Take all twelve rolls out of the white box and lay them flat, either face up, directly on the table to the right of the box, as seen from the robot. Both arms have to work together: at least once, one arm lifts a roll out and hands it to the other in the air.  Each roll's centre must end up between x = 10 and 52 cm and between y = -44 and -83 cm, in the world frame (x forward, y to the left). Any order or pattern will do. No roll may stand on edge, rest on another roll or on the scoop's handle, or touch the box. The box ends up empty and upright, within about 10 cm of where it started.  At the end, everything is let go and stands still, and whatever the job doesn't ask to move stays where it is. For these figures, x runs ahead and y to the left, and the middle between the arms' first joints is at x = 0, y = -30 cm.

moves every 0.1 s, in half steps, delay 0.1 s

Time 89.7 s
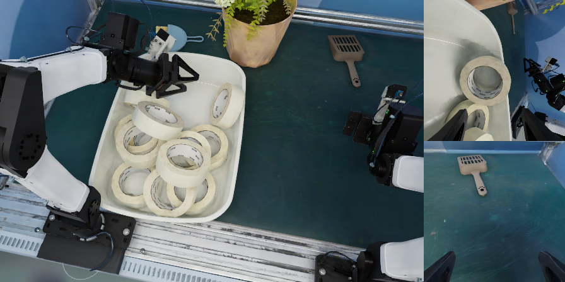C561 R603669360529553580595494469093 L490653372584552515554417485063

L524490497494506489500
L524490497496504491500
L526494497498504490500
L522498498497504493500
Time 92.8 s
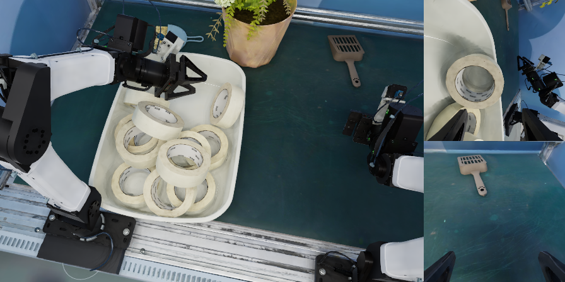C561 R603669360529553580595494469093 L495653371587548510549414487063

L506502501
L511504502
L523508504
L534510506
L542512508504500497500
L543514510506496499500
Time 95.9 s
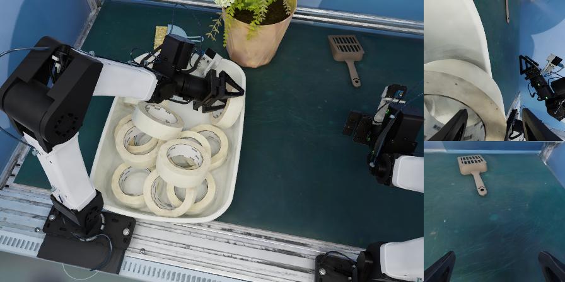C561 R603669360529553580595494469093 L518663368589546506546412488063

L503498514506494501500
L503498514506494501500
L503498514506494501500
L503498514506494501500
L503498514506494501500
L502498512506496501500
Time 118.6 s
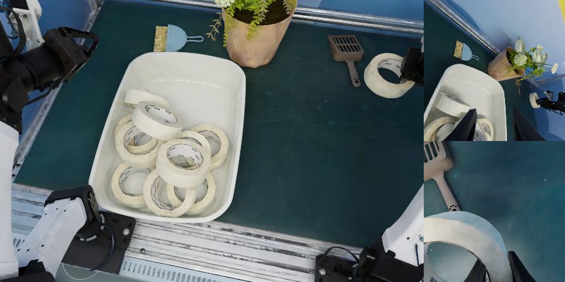C561 R628663382510595530593502463022 L443610362540541582572431500042

R515558485487488498490 L429578491457480533500
R502564491490490502490 L426578486456480535500
R497546496494494503490 L428582475452482536500
R497524507501494504490 L430582466448484536500
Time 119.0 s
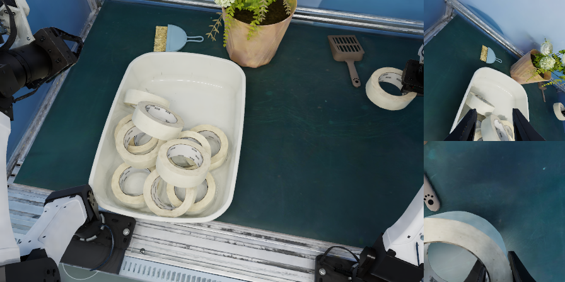C561 R629671379511597524594498466022 L432613362520555581585449514042

R498510511503496504490 L431578458446486535500
R498508511503496504490 L432576452444488535500
R497508507 L437574447443490531500
R495508507501496504490 L447572445444494525500
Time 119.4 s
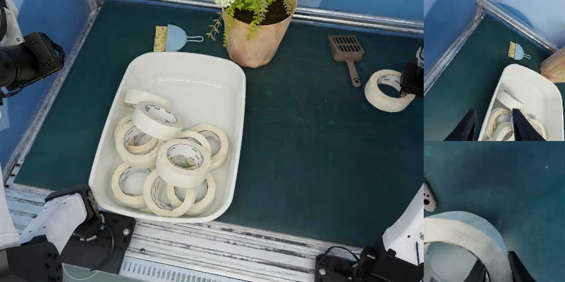C561 R630671379511596525594498467022 L420616358500569573592473526042

R495508507501496504490 L458566449450494518500
R495508507501496504490 L469560453453496511500
R495508507501496504490 L477556455458496506500
R497508507501496504490 L482552461462496503500
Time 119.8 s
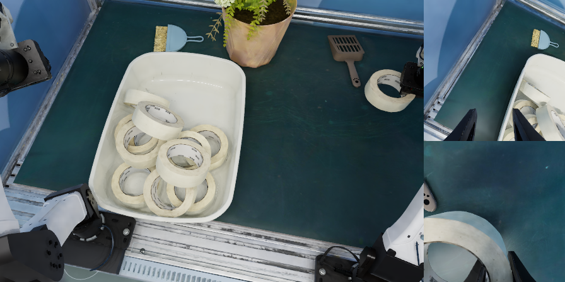C561 R630671379511596525594498467022 L414618353488577563595490530042

R497508507 L485550464464496501500
R497504507 L487550466465496499500
R497498507 L492546471468496494500
R497498507 L494546471470496493500
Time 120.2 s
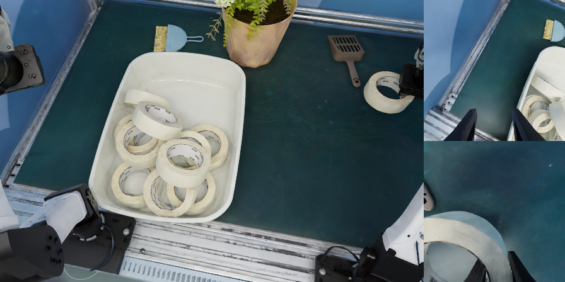C561 R629672379511597524595497468022 L411619351483579558595498531042

R497498507 L494546471470496493500
R497498507 L495544472472494491500
R497498507 L499544476473494489500
R497498507 L502544479475494486500
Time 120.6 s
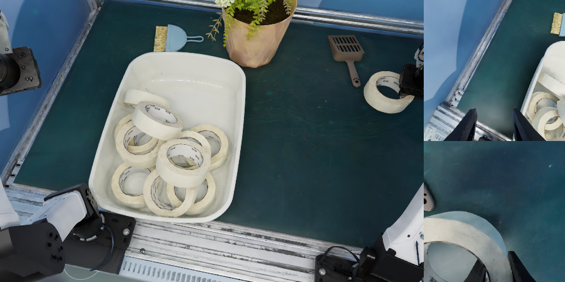C561 R629672379511597524595497468022 L409619349480581555595503531042

R497498507 L506544480477494486500
R497498507 L507542482479494486500
R497498507 L507542484479494486500
R497498507 L507544484479496484500
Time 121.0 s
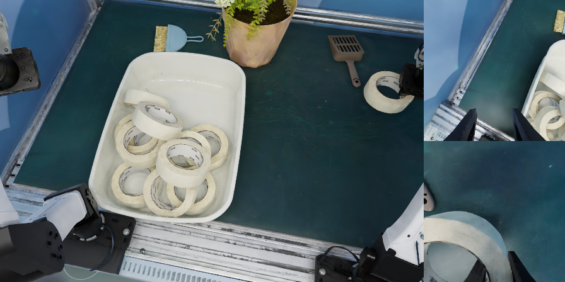C561 R629672379511597524595497468022 L409619349479582554595504531042

R497498507 L507542484479496484500
R497498507 L509542484479496484500
R499496506 L510542486481496483500
R501496504 L510542486481494483500
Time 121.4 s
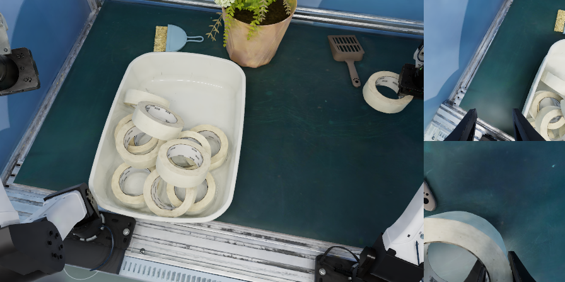C561 R629673379509597524595499468022 L409619349479582554595504531042

R501496504 L510542486481494483500
R502496502 L510542486481494483500
L510542486481496483500
R502496502 L510544486481496483500
L510544486479494484500
L510544486479494484500
L510544486479494484500
L510542486481494483500
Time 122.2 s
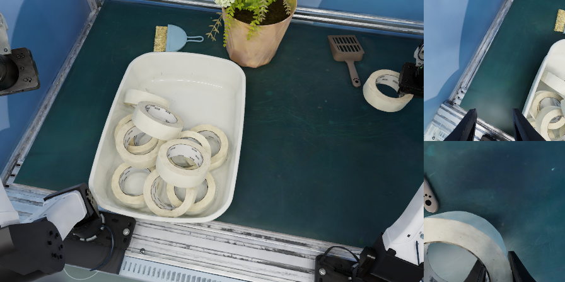C561 R629672380509596525595499468022 L409619349479582554595505531042

L510542486481494483500
L510542486481496483500
L510544486481496483500
L510544486481496483500
L510544486481494483500
L510544488478494482500
L510544488478494482500
R498506498 L510544488480496481500
R498512498 L512542486481496483500
R497518496 L512544486481494483500
R497524496502500498490 L510544486481494483500
R495530495 L510546486480494481500
R495530495 L510546488478496482500
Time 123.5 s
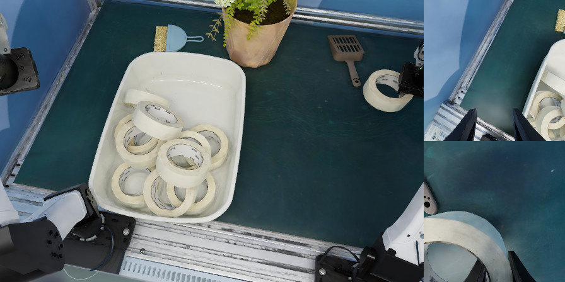C561 R629675380509596525595499468022 L409619349479582554595505531042

R498520498 L510546488478496482500
R500518502 L510544486481494483500
R500524498 L512542486481494483500
R497528496 L510544486481494483500
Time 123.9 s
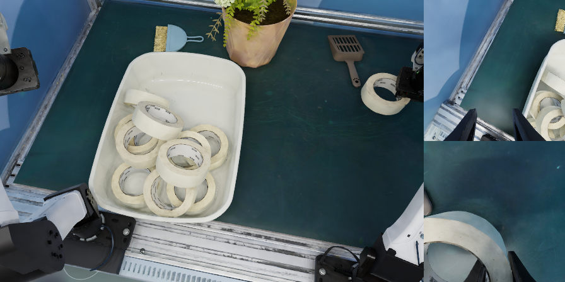C561 R629676380510596527595499468022 L409619349479582554595505531042

R497528494 L510546488478496482500
R497532494 L510544486481496483500
R497532494 L512544486480494481500
R497534494 L512544486481494483500
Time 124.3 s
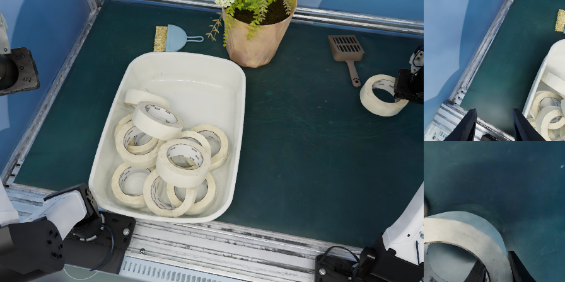C561 R629679380510596527595499468022 L409619349479582554595505531042

R497532494 L510546488478494482500
R497530493 L510546488478496482500
R497530493 L510544486481494483500
R497532493 L512542486481494483500
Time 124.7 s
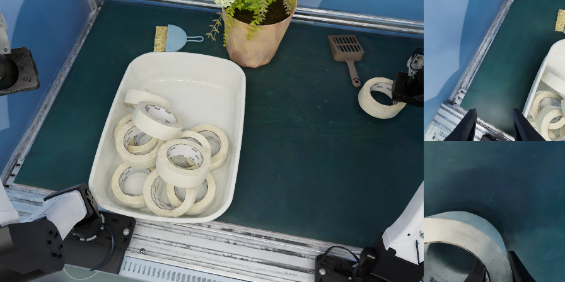C561 R629681380510596527595499468022 L409619349479582554595505531042

R497530494 L512544486481494483500
R497532494 L510546488478496482500
R497532493 L510544486480494481500
R496530491 L512544486480494481500
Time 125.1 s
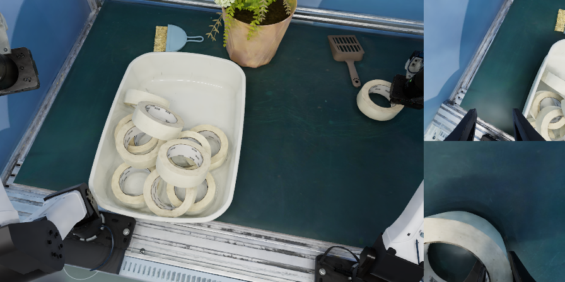C561 R629684380510596527595499468022 L409619349479582554595505531042

R497524493 L512544486481494483500
R497518493 L510544486481494483500
R497520493 L510546488480496481500
R497520493 L510546488478496482500
R497518493 L510546488478494482500
R497518493 L510544486481494483500
R497520493 L512542486481494483500
R498518492 L512544486481496483500
R497520493 L512546488480496481500
R497520493 L512544486480496481500
R497520493 L512546488480494481500
R498518492 L510546486479494484500
R497518493 L510546486479494484500
R500500500500500500490 L510546488478496482500
L510544486480494481500
L512544486481496483500
L512542486481494483500
R498500500500500500517 L510546486481494483500
R498500500500500500517 L512546488480496481500
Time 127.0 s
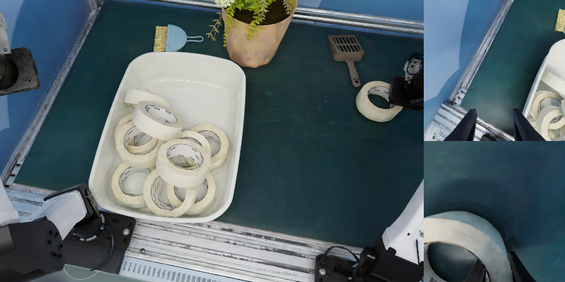C561 R629685380510596527595499468023 L409619349479582554595505531042

R500500500500500500514 L510546488480496481500
L512546488478496482500
L510546486479494484500
L510544486481494483500
R498496498 L512544486481494483500
R500488498 L512546488480496481500
R500466500 L512546488478496482500
R502444502 L510546488478496482500
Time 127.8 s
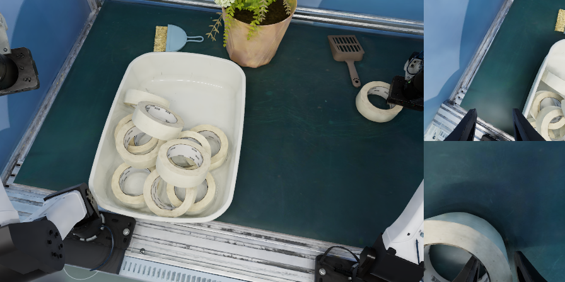C561 R629684381510596528595499468037 L409619349478582554595505531042

R498420500 L510544486481494483500
R493408493 L512542486481494483500
R466402484497492505500 L512544486481494483500
R443396480500486508500 L512546488480496481500
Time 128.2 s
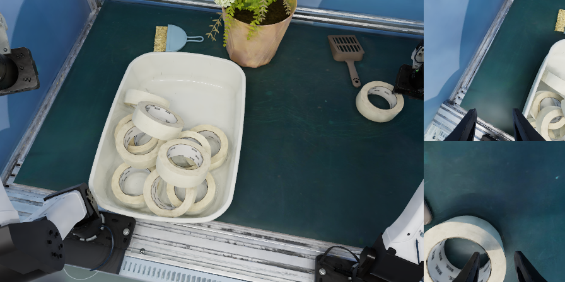C561 R630674383510595528595499469037 L409619349478582554595505531042

R404390478503476514500 L510544486480494481500
R376386481505468517500 L510546488478496482500
R361388478508462521500 L510546488478494482500
R356392471508460521500 L510544486481494483500
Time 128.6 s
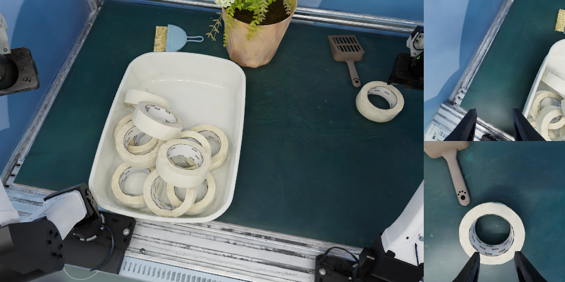C561 R615661382499595531598507482037 L409619349478582554595505531042

R375406463506464519500 L512542486481494483500
R392420459505470517500 L512544486481496483500
R406432457503472518500 L512546488480496481500
R431452460501480514500 L512544486480496481500
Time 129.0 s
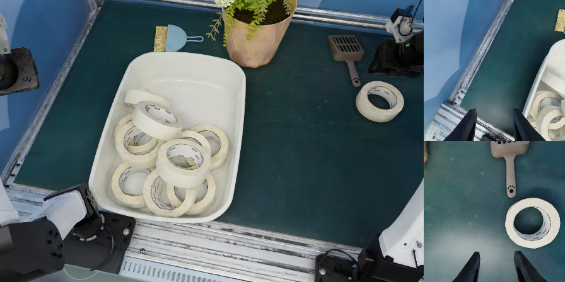C561 R598648379486593534599515499037 L409619349479582554595505531042

R431454456501480514500 L512546488480494481500
R424452451501478514500 L510546486479494484500
R415444447501476514500 L510546486479494484500
R426450453502478512500 L510546488480496481500
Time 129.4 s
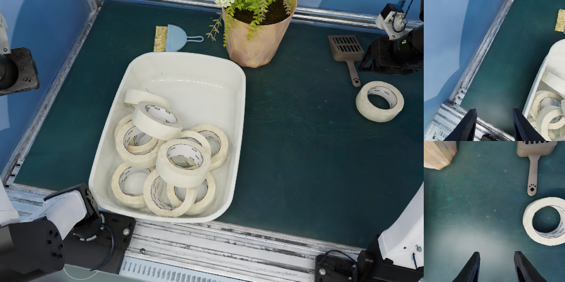C561 R590644376478592534598520507037 L409619349478582554595505531042

R429450448501478514500 L510544486480496481500
R430452444501478514500 L512544488480496481500
R421450438501476516500 L512544488481494483500
R432456444501480514500 L512544488481496483500
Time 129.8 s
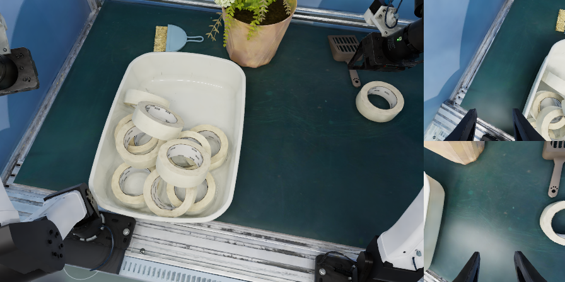C561 R579636371469589533595526519037 L408619348478582553595505531042

R432454442501478514500 L512544488481496483500
R431454438501478514500 L512546488480494481500
R424452431499474516500 L512546488480496481500
R435458439499478515500 L512546488480496481500
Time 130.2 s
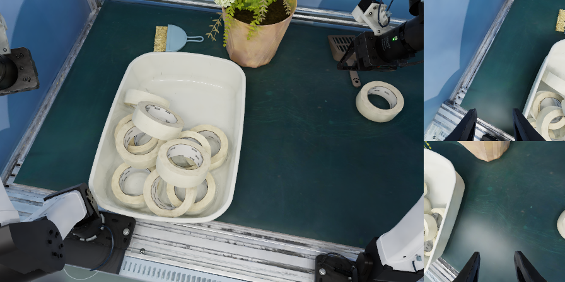C561 R569630365461587531591531529037 L408619348478582553595505531042

R433458446501476516500 L512546488478496482500
R427458449501474518500 L512546488478496482500
R419456450504472520500 L512546488481496483500
R410450456506468521500 L512544486481496483500
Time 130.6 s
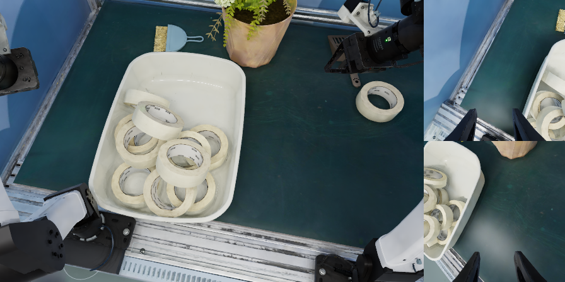C561 R559627360451584526584537539037 L408619348478582553595505531042

R407448463508468523500 L512544486481496483500
R412448468508468523500 L512546488480496481500
R412450468506468523500 L512546488480496481500
R410454468505466526500 L512546488478496482500
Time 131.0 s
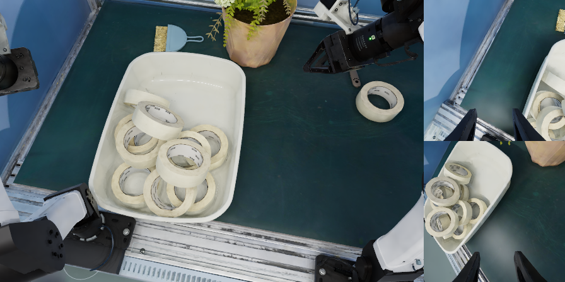C561 R546620357440577521573542553037 L408619348478582553595505531042

R415462469503468524500 L512546488478496482500
R414470466499466525500 L512544488481496483500
R414468464499466525500 L512544486481494483500
R420466462500468522500 L512544486481496483500
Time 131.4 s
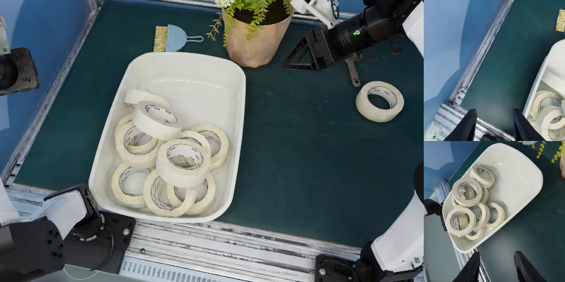C561 R533616354430570513559547565037 L408619348478582553595505531042

R418462457501468524500 L512546488480496481500
R418462453499466525500 L512546488480496481500
R424464453499468525500 L512546488478496482500
R424464451497466525500 L512546488478496482500
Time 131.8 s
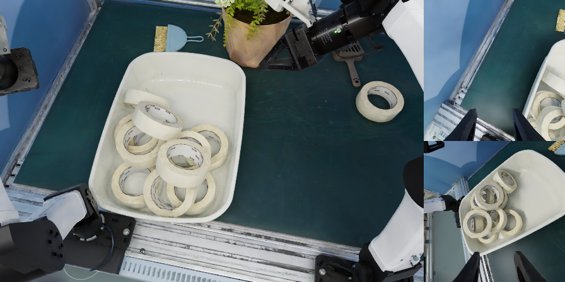C561 R521611349422562503543550575037 L408619348478582553595505531042

R425462447497466525500 L512544488481496483500
R429462448497468525500 L512544486481496483500
R428464444497468525500 L512544486481496483500
R426464443495466525500 L512546488480496481500
